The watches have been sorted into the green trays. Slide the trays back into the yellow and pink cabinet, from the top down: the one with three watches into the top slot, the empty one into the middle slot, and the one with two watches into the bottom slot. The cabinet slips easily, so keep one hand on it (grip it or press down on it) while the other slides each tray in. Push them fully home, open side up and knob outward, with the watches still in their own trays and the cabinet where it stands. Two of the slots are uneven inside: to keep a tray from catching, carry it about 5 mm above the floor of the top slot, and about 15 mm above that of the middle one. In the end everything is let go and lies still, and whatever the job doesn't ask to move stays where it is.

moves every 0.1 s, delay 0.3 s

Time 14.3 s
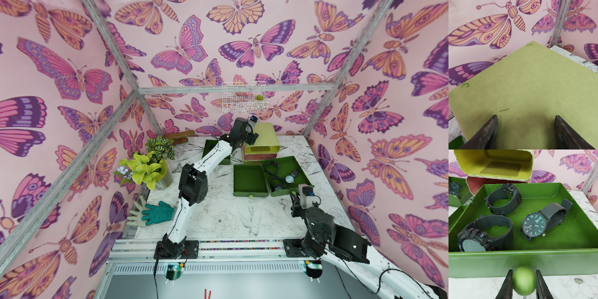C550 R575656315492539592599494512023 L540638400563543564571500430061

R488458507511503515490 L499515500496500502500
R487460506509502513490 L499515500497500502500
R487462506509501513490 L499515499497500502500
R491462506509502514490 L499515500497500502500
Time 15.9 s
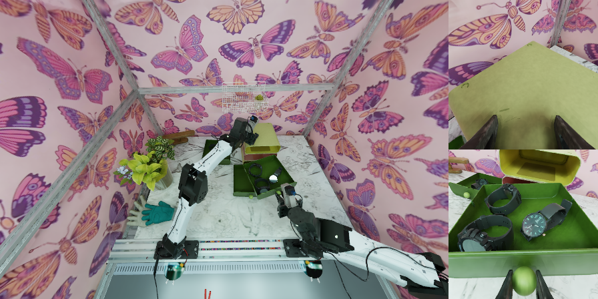C550 R559656316480540589596491526023 L540638400563543565571500430061

R501477503506503508490 L499515500496500502500
R503489502503502504490 L499515500497500502500
R503498501 L499515500497500502500
R502502500 L500515500496500502500
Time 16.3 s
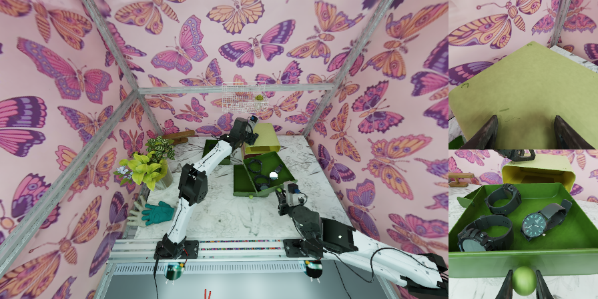C550 R558649317477534591597498525023 L540638400563543565571500430061

R500503500 L499515500496500502500
R500503500 L499515500497500502500
R500503500 L499515500497500502500
R500503500 L499515500497500502500
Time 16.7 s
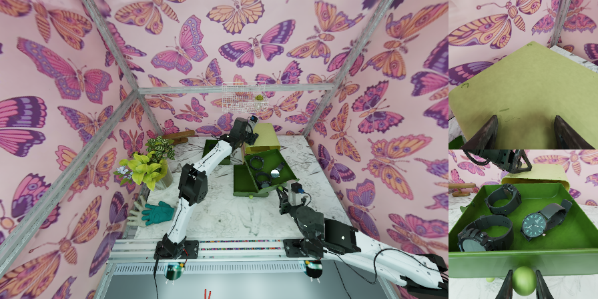C550 R559646317477531592597501524023 L540638400563543564571500430061

R500503500 L499515500497500502500
R500503500 L499515500496500502500
R499503499 L499515500496500502500
R499503499 L499515500497500502500
R499503499 L499515500497500502500
R499502499 L500515500496500502500
R500502499 L499515500496500502500
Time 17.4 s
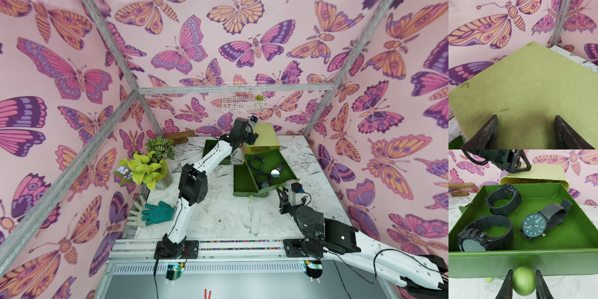C550 R559646317477531592597501523023 L540638400563543564571500430061

L499515500497500502500
L499515500497500502500
L500515500497500502500
R497499502500501501490 L499515500496500502500
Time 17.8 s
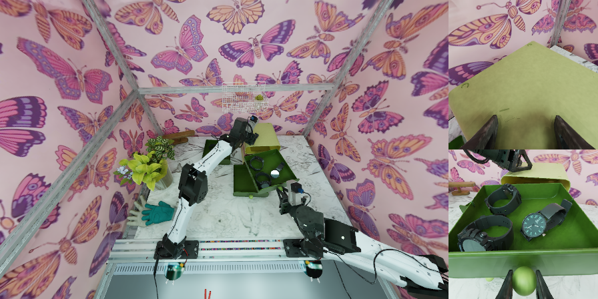C550 R559647317477532592597500524023 L540638400563543564571500430061

R495498504500500503490 L499515500496500502500
R495498504500500503490 L499515500497500502500
R494497506500501505490 L500515500497500502500
R495497508500502505490 L499515500496500502500
R496497508500502504490 L499515500496500502500
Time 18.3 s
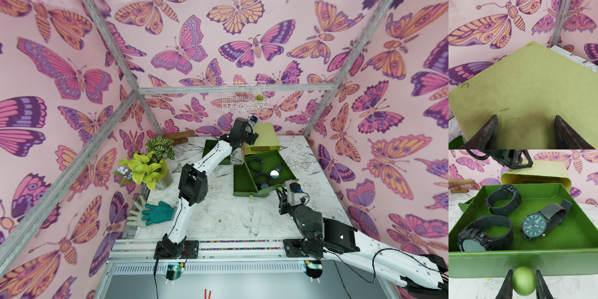C550 R558648317477533592597499524023 L540638400563543564571500430061

R498497507500503504490 L499515500497500502500
R499497507500503503490 L500515500497500502500
R500496507501503503490 L500515500497500502500
R500495506501503503490 L499515500496500502500
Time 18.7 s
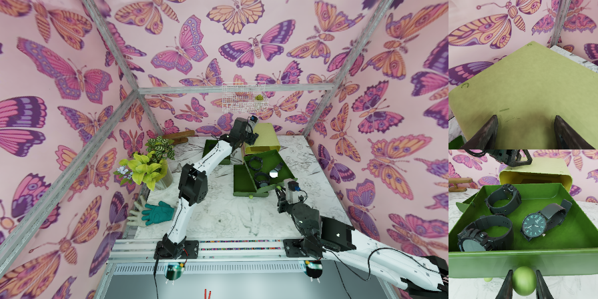C550 R558649319479534591597500523023 L540638400563543564571500430061

R498493504502502504490 L499515500497500502500
R497493503502501504490 L499515500497500502500
R498492503502501504490 L499515500497500502500
R498492503502501504490 L499515500497500502500
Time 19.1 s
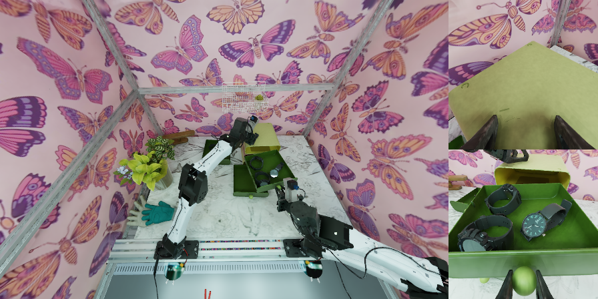C550 R559650320481536592598498520023 L540638400563543564571500430061

R498493502502501504490 L499515500496500502500
R499494502501501503490 L499515500497500502500
R500496501 L499515500497500502500
R500497501 L499515500497500502500
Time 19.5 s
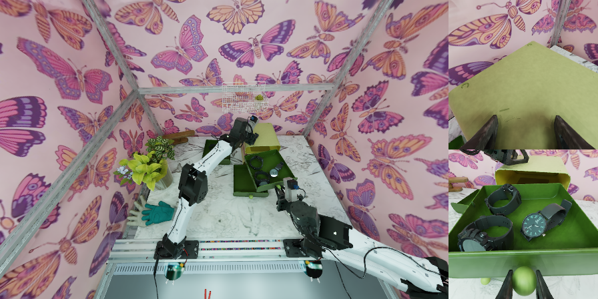C550 R558649320481535592598500520023 L540638400563543564571500430061

L499515500497500502500
L499515500496500502500
L499515500496500502500
L499515500497500502500
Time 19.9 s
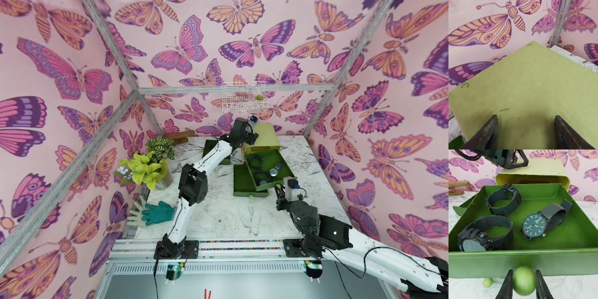C550 R558648321481534592598502520023 L540638400563543564571500430061

L500515500497500502500
R499498502501499501490 L500515500496500502500
R498496504502498502490 L499515500497500502500
R497497506 L499515500497500502500
R496498507501498500490 L499515500497500502500
R498502506 L499515500497500502500
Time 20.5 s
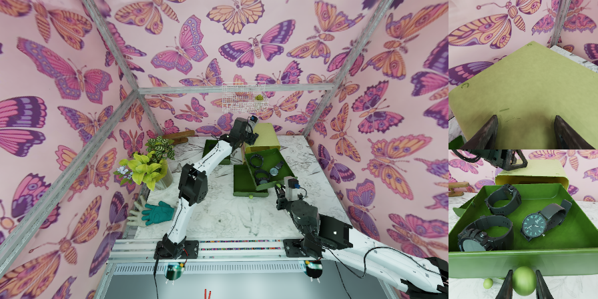C550 R558647321481533592598503519023 L540638400563543564571500430061

R500504505499497498490 L499515500497500502500
R503505505500499499490 L499515500497500502500
R505505505500500499490 L499515500496500502500
R505506504501502500490 L499515500496500502500
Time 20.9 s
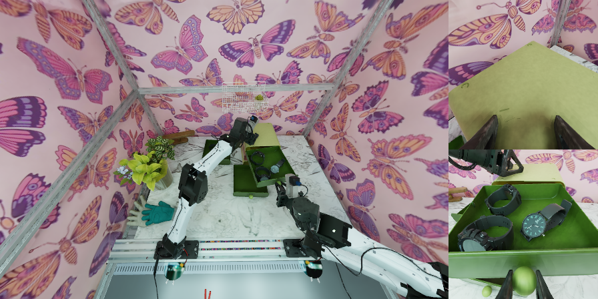C550 R559646324483532593598504517023 L540638400563543564571500430061

R505508504501504500490 L499515500497500502500
R504510505501504499490 L499515500497500502500
R504511505500504499490 L499515500497500502500
R503511507500504498490 L499515500496500502500
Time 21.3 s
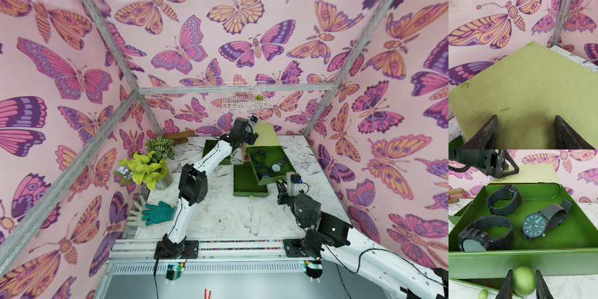C550 R560646326484532593599505515023 L540638400563543564571500430061

R501511507500503498490 L499515500496500502500
R501509509500503498490 L499515500497500502500
R501508509500503498490 L499515500497500502500
R501506509500503498490 L500515500497500502500
